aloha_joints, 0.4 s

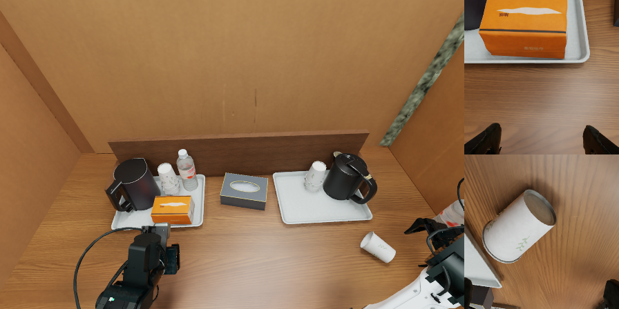R joints -61 120 102 -91 -18 25, 201 -509 133, 13 42 -90, -99 2 -14, 87. L joints -10 33 28 -41 -8 -7, 216 233 153, 71 1 -70, 1 -100 0, 54. Camera -43 31 820, 69 0 -73, -2 -100 -2
[-0.178, 0.575, 0.489, -0.707, -0.135, -0.129, 0.62, -1.059, 2.089, 1.776, -1.594, -0.320, 0.437, 0.99]

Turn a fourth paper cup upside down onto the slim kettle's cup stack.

[-0.178, 0.575, 0.489, -0.707, -0.135, -0.129, 0.62, -1.107, 2.038, 1.691, -1.500, -0.403, 0.826, 1.00]
